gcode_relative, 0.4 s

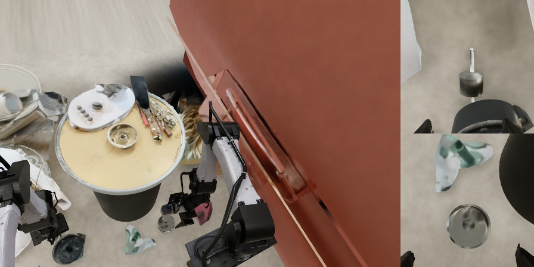R 206 -194 140, 0 55 -84, 100 -3 -2, 88. L 329 242 100, 12 13 -99, 16 -98 -11, 62. Camera -1 25 1136, 44 -41 -80, -42 -88 22

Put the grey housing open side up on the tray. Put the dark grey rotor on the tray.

T1 G91 G1 X-0.7 Y2.0 Z-13.6 A0.0 B0.1 C0.2 S89.2
T2 G91 G1 X0.0 Y0.0 Z0.0 A0.0 B0.0 C0.0 S64.8
